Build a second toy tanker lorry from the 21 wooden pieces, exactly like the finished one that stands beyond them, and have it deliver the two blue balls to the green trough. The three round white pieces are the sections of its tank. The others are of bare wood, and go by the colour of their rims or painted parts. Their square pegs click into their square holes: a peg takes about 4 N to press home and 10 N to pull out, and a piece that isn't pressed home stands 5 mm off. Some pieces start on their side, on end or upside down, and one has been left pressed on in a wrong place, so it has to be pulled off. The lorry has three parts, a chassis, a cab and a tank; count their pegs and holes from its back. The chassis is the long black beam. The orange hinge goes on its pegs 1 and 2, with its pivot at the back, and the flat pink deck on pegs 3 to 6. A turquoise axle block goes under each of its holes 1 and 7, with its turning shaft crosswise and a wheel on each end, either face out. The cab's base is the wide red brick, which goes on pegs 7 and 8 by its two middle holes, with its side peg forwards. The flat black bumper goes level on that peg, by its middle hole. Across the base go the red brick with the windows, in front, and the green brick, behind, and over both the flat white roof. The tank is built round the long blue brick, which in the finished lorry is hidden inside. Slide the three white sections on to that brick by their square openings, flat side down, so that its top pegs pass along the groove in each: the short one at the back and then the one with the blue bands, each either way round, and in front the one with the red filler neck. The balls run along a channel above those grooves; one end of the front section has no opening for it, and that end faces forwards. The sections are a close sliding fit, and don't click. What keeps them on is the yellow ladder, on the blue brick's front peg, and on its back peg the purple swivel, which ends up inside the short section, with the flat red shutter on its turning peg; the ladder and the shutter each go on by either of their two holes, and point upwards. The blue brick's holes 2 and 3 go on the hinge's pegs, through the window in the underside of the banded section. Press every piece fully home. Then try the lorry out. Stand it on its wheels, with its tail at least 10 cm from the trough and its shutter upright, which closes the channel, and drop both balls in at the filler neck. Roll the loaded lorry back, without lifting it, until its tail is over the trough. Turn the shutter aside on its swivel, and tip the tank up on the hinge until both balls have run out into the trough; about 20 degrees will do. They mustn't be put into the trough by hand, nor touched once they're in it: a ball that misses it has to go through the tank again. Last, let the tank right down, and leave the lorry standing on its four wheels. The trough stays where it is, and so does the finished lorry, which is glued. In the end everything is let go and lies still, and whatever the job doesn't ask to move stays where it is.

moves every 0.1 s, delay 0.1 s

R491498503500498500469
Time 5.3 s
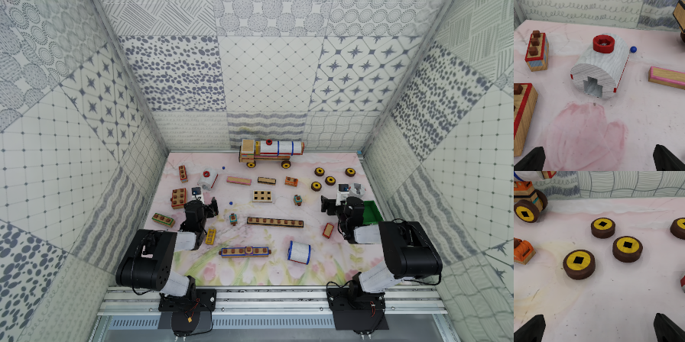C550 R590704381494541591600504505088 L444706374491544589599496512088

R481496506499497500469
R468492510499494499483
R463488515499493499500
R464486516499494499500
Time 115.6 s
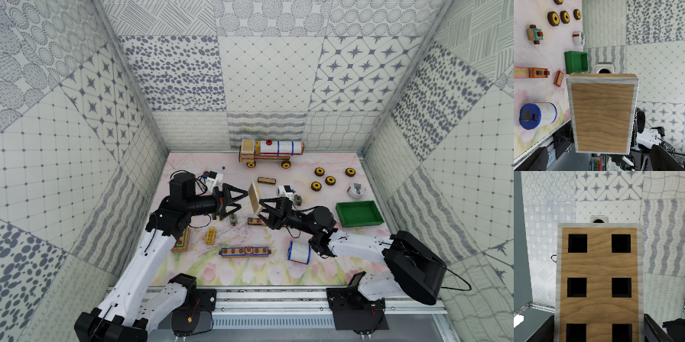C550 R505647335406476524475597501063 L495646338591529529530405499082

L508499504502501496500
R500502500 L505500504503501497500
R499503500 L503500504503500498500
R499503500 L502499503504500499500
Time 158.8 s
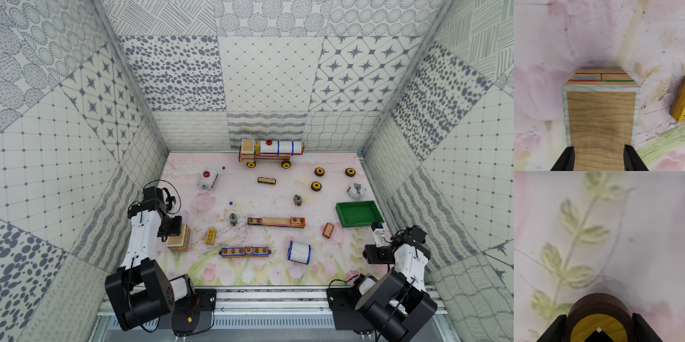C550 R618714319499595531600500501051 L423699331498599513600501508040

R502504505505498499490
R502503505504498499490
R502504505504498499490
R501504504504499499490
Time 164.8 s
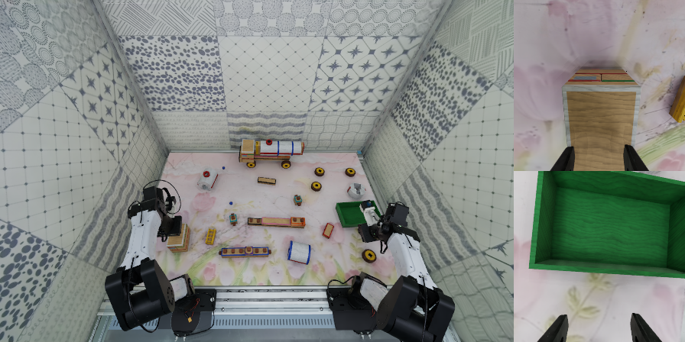C550 R616704343509587549598482513050 L423699331498599513600501508040

R489479551514503497500
R494480543513504498500
R493479543514504498500
R488478545515504499500
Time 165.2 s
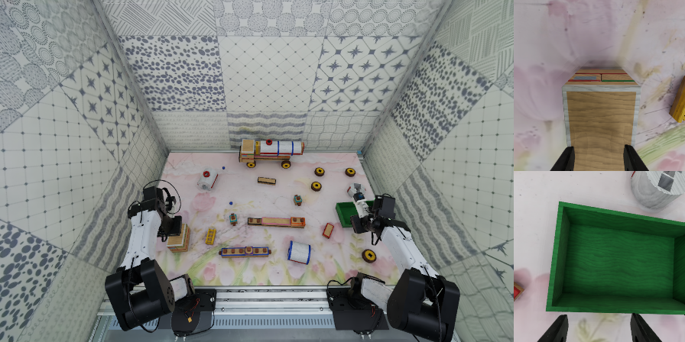C550 R610703352508584554597481515050 L423699331498599513600501508040

R481479550516503500500
R486479542515503500500
R486478541516504501500
R482478543516504502500
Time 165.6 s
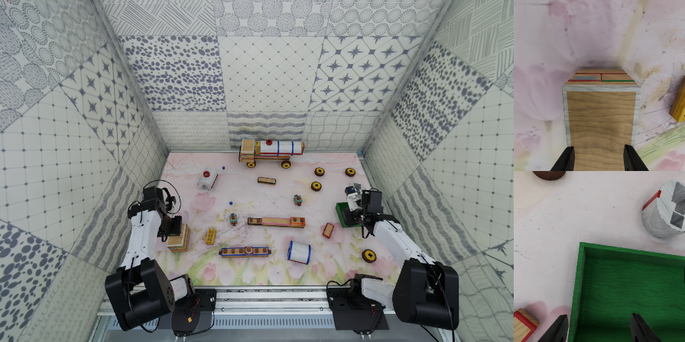C550 R603703360507581558597480516050 L423699331498599513600501508040

R474478548517503502500
R480479541515503502500
R480478539516504503500
R476478540516503504500
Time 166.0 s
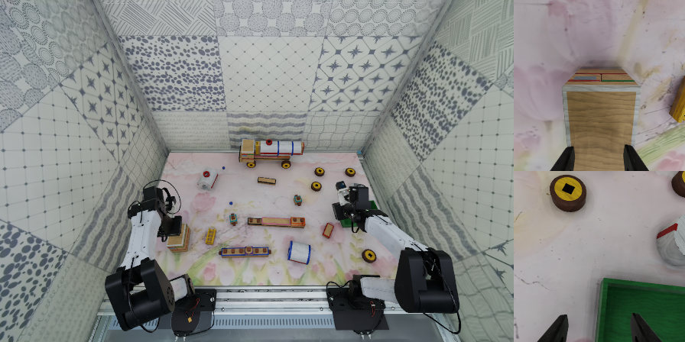C550 R595702368505577563597480517050 L423699331498599513600501508040

R469479543517502505500
R475479537515502505500
R475479535516503506500
R471478536517503507500
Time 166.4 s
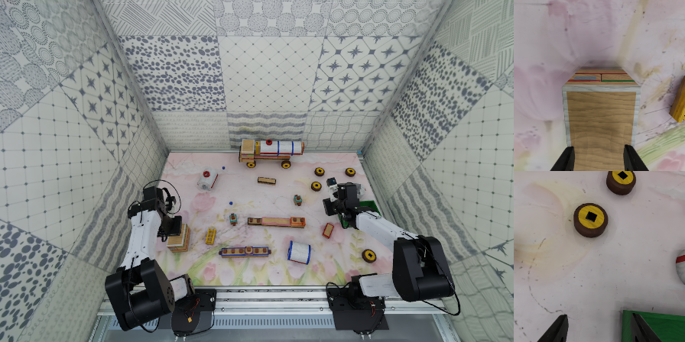C550 R586703374501573568597482518050 L423699331498599513600501508040

R462480538517502508500
R469480533515502507500
R470480531516503509500
R467480529517503510500
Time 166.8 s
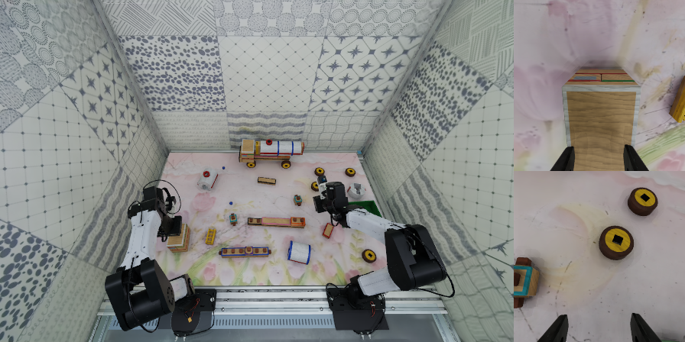C550 R575704379497569572597485519050 L423699331498599513600501508040

R459484528517502511500
R466484525515502510500
R472485521514503510500
R476485518514503510500
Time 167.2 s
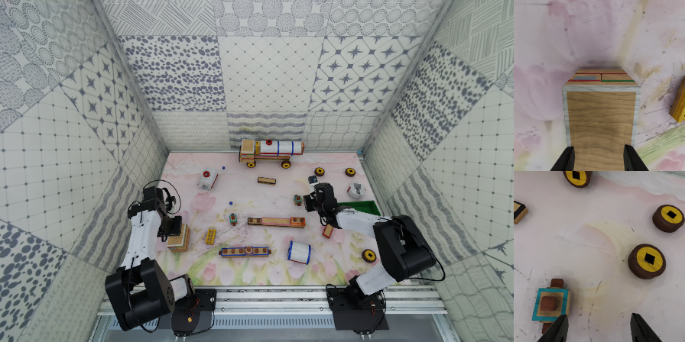C550 R564705382491563577597489521050 L423699331498599513600501508040

R476487515513502510500
R476491511512502510500
R482493509510502509500
R486492509509503508500
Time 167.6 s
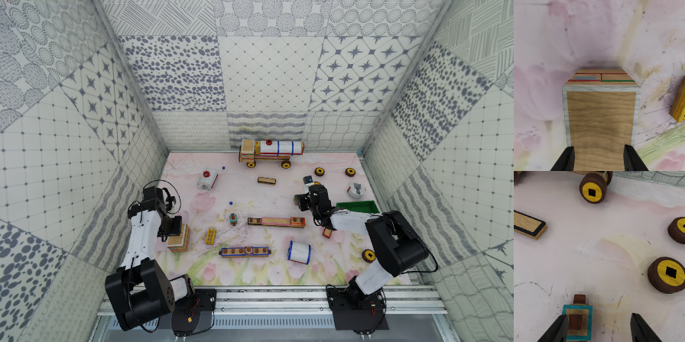C550 R557705384486558580597493521050 L423699331498599513600501508040

R490492508508503507500
R492492507508503506500
R493495505507502506500
R493497505507502506500
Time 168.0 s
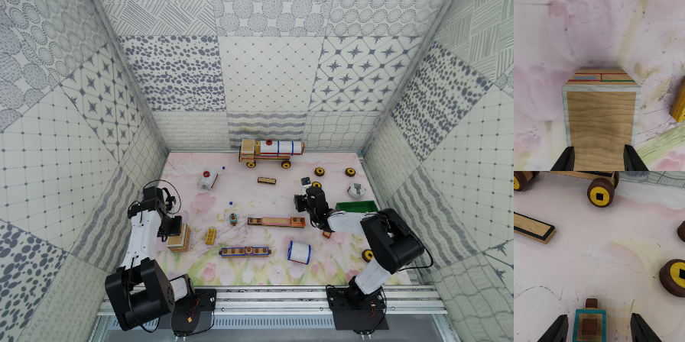C550 R554706384484555582598496521050 L423699331498599513600501508040

R493497505507502506500
R493495506507502505500
R495492506506502505500
R496489507506503505500
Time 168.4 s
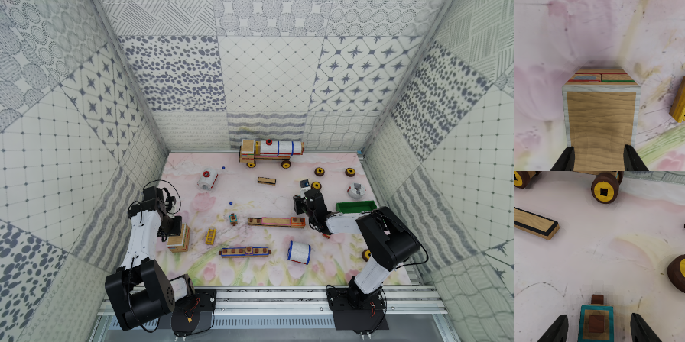C550 R553708383483554582598497522050 L423699331498599513600501508040

R497490507506503504500
R498490507505503504500
R498491506505502504500
R499493505504502503500
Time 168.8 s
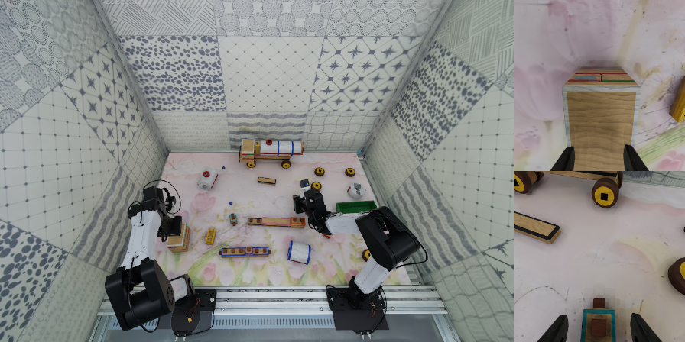C550 R552707383483552584598498521050 L423699331498599513600501508040

R499495504503501502500
R499498502
hold
hold
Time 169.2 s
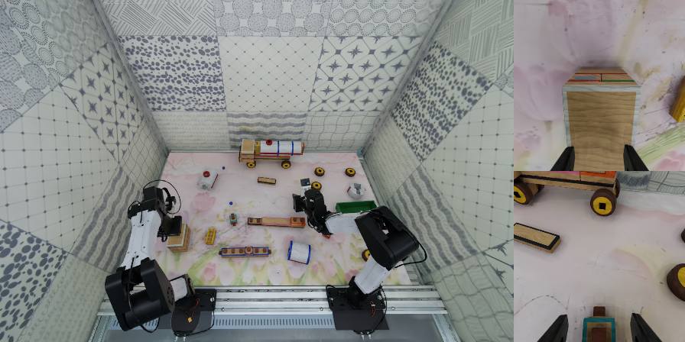C550 R552706385483549585598500520050 L423699331498599513600501508040

hold
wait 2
R501506500
R501512500
R501516500
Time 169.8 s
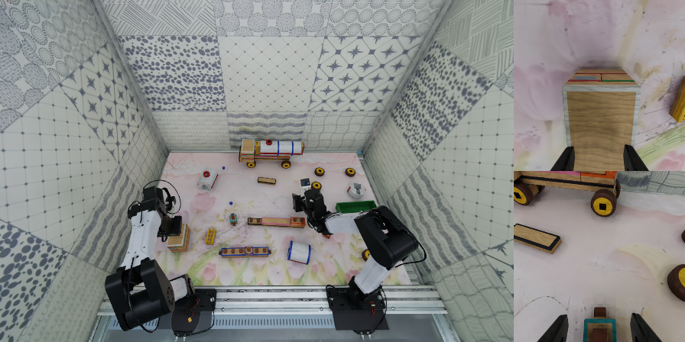C550 R552707385483549586598500520050 L423699331498599513600501508040

R501516500
R500510501
R500506502
R500503502
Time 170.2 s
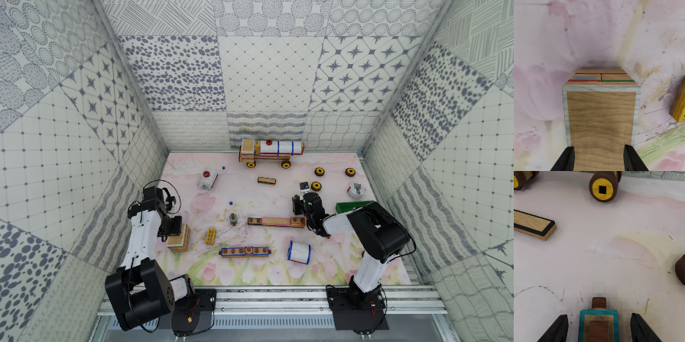C550 R552713384483551585598499520050 L423699331498599513600501508040

R500504502
R500505502
R500507502
R501505501
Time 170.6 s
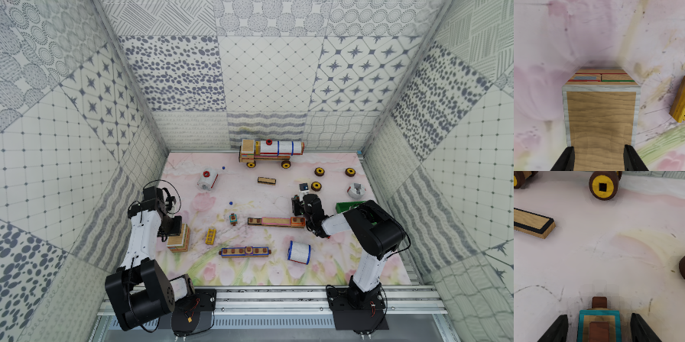C550 R552715384483550585598500520050 L423699331498599513600501508040

hold
R500498501
R500498502
hold
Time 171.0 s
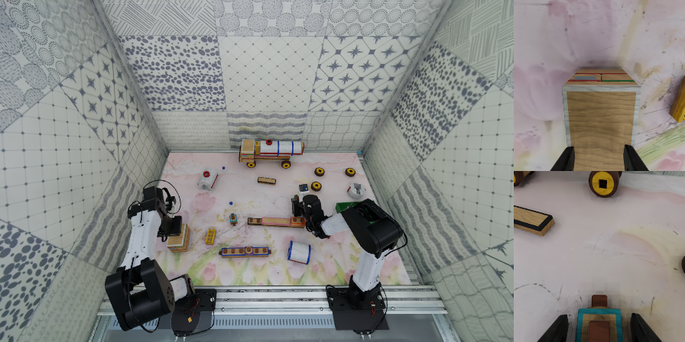C550 R552716384483549585598500520050 L423699331498599513600501508040

hold
hold
hold
R500500500500500500460
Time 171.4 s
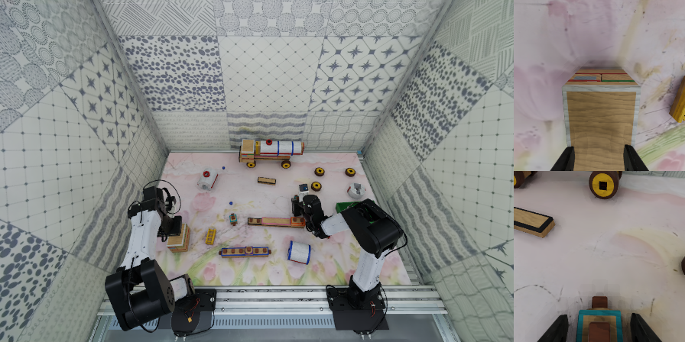C550 R552716384483549585598500520050 L423699331498599513600501508040

R499500500500500500460
R499500500500500500469
R500500500500500500470
R501500500500500500470
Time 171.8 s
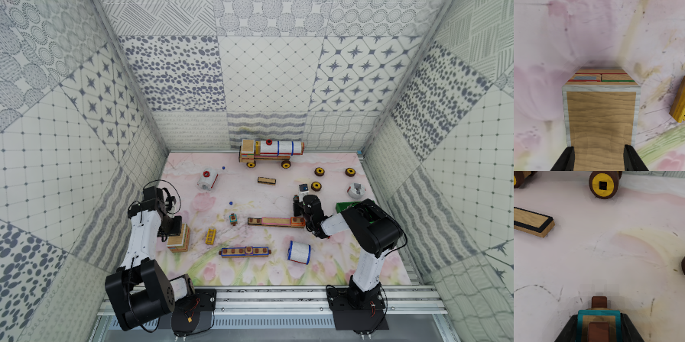C550 R552716384483549585598500520031 L423699331498599513600501508040

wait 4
R499490500502500501490
R499481500504500502490
R505468495498498499490
R511455491492496495490
R517454482485494492490
R525463476480493489490
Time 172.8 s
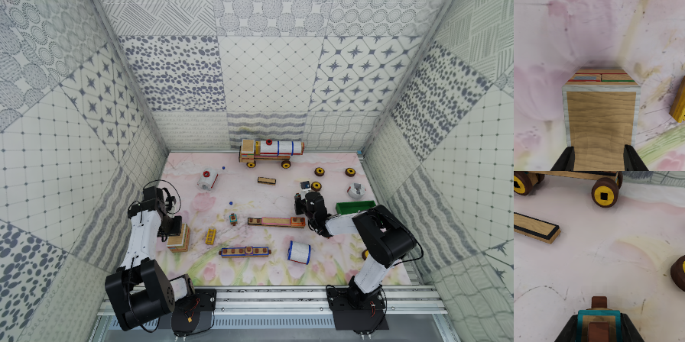C550 R553706383482550585598499522031 L423699331498599513600501508040

R530485465474492486490
R533500456470491484490
R524506461475492487490
R524502460477492488490
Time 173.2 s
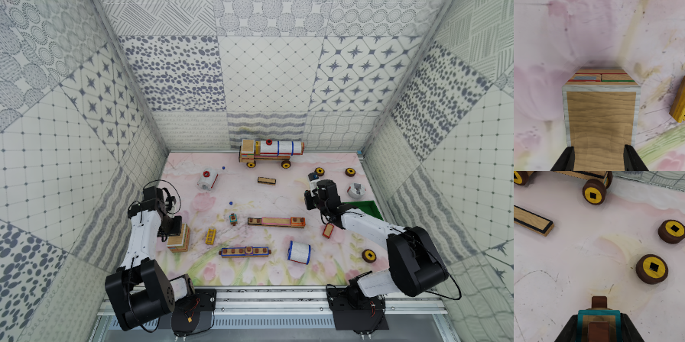C550 R563696377485568572596492527031 L423699331498599513600501508040

R526497460478492489490
R524492466482493491490
R526489466482493491490
R527491461481492491490
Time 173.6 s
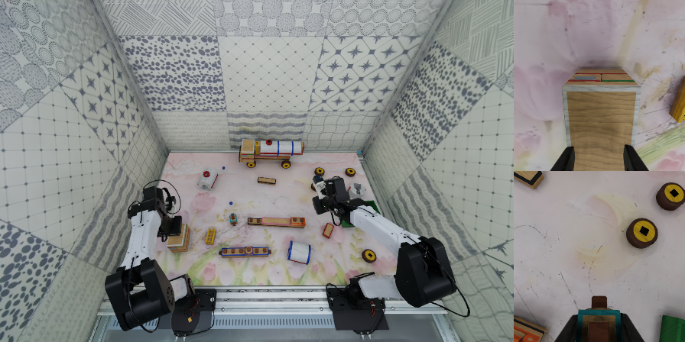C550 R570696369488579560594489533031 L423699331498599513600501508040

R524492464483493492490
R526491461482493492490
R527491459481492491490
R524491463483493492490
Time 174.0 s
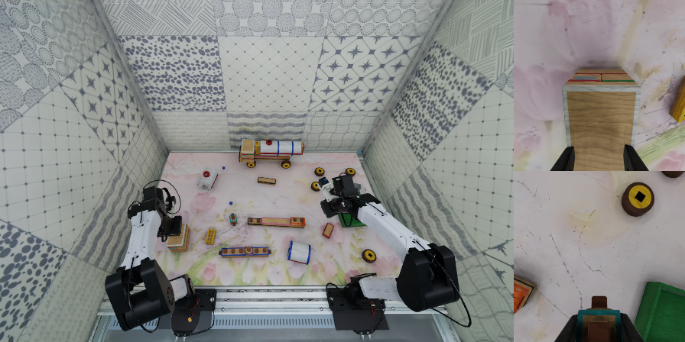C550 R578695362493588546591486540031 L423699331498599513600501508040

R526492460482492492490
R528493457481492491490
R526492462483493492490
R527493460482493491490
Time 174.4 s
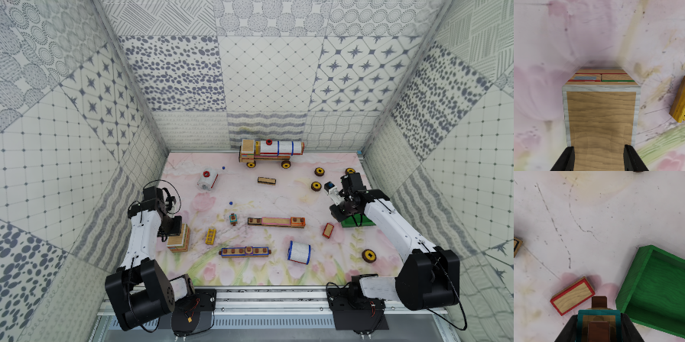C550 R586694353499595531587486546031 L423699331498599513600501508040

R529494457481492490490
R526494461483493491490
R528496459481493491490
R530496457480492490490
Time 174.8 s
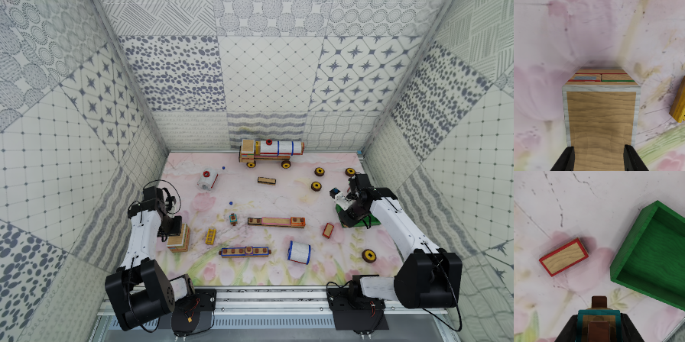C550 R595694344505599516583487554031 L423699331498599513600501508040

R527496462482493491490
R528499459479493490490
R529502458477492490490
R525501462480494491490
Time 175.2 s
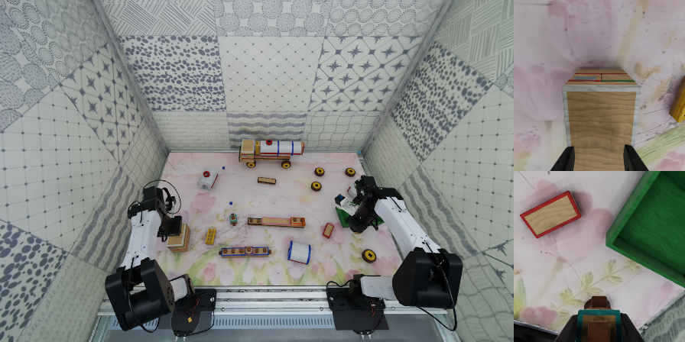C550 R603696337514599503579487560031 L423699331498599513600501508040

R526504460479493490490
R527508456476492490490
R522508459478494492490
R520511461477493491490
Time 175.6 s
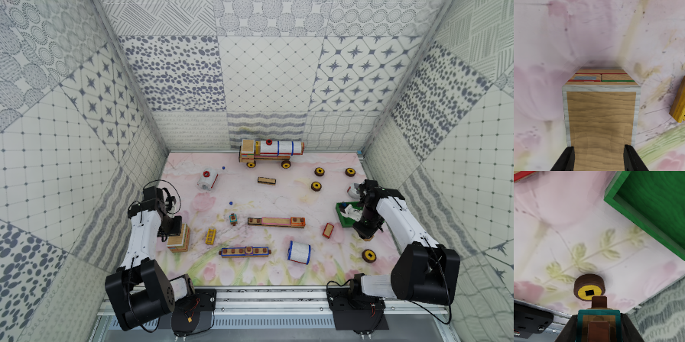C550 R610698331522597492576489564031 L423699331498599513600501508040

R517511465479493491490
R517512466479494492490
R514512474482495493490
R511510480486496494490
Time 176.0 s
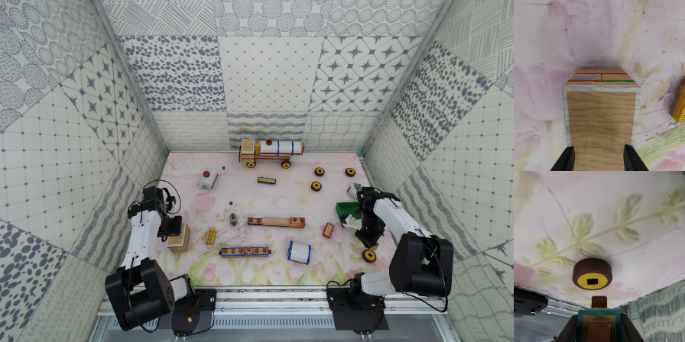C550 R615704324530593478571494570031 L423699331498599513600501508040

R507509483488497495490
R505507484490497496490
R503504486492498497490
R503503487493498498490
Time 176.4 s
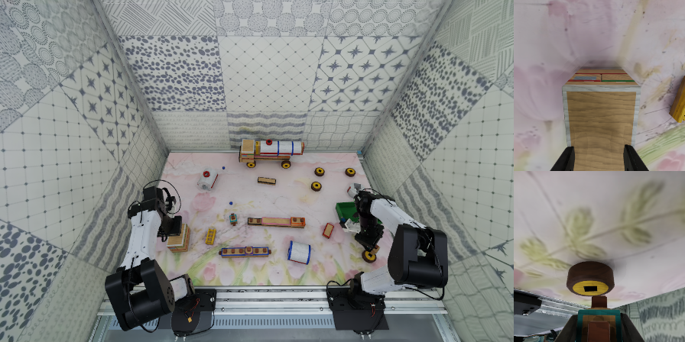C550 R617709323534590473570495571031 L423699331498599513600501508040

R502503487493498498490
R501504486493498499490
R500503486492498499490
R500500486492498499490
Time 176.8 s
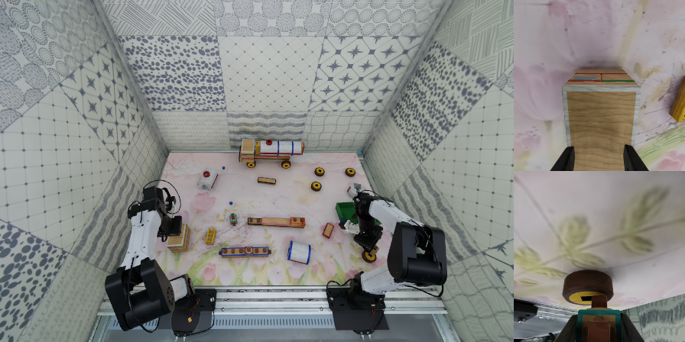C550 R617711323535590473570495571031 L423699331498599513600501508040

R500498487493498499490
R500497486493499499490
R500497486493499500490
R500497486493499500490
R500497486493499499490
R500497487493499499490
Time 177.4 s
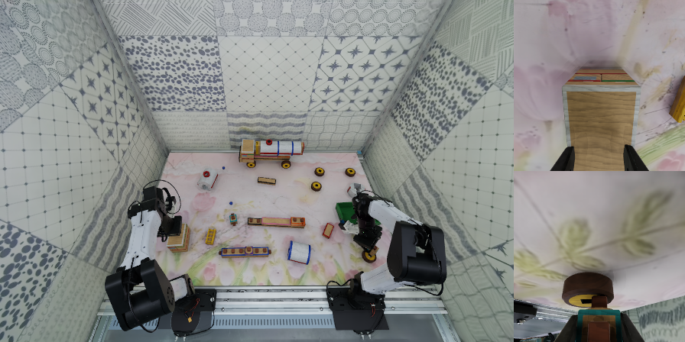C550 R617712323535590473569495572031 L423699331498599513600501508040

R500497487493499500490
R499497490495500500490
R499497494497500500490
R500498497
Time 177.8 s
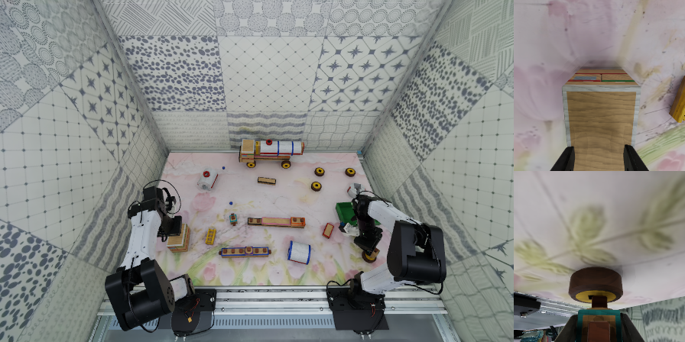C550 R617712320536588468569498572031 L423699331498599513600501508040

hold
hold
hold
hold
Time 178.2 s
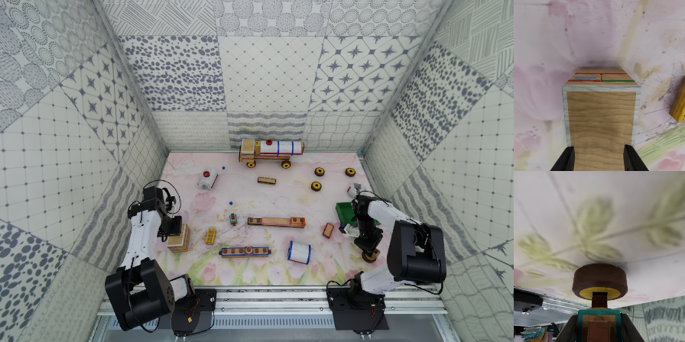C550 R617711319536587467569499572031 L423699331498599513600501508040

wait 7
R501499501
R501500501
hold
R500501501
R500502501
R500503501
R500504501
R500505500
R500506500
R500506499
R500505499
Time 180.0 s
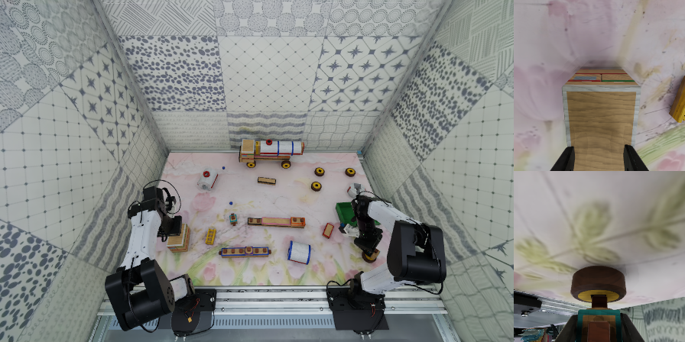C550 R617712319536588468569498572031 L423699331498599513600501508040

R500504499
R500504499
R500504499
R500504500
R500503501
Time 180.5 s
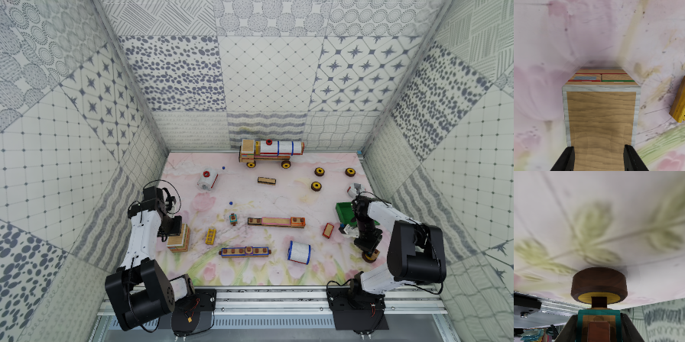C550 R617713319536588468569498573031 L423699331498599513600501508040

hold
hold
hold
hold
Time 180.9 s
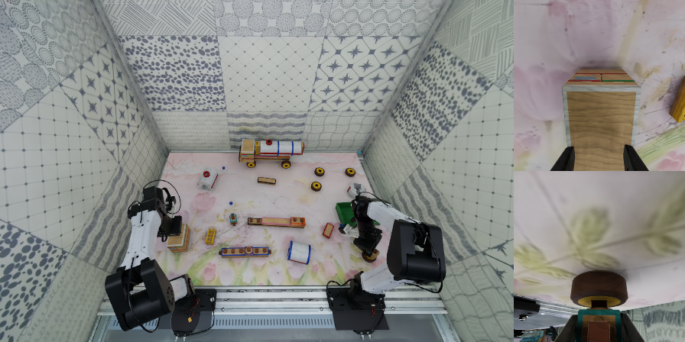C550 R617713319536588468569498573031 L423699331498599513600501508040

hold
R499504500
R498508501
R498510501
R497511502501500502490
R496512502501501503490
R496509502502501503490
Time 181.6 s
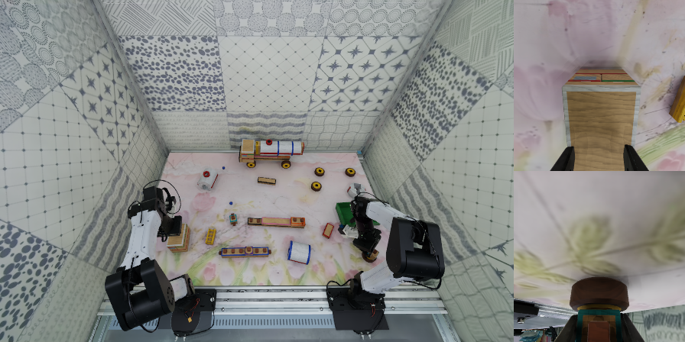C550 R617715319536587467568499573031 L423699331498599513600501508040

R496508502501501503490
R498504502501500501490
R500501501500499500490
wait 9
R500501501500500500525
R500500501500500500525
R500500500500500500523
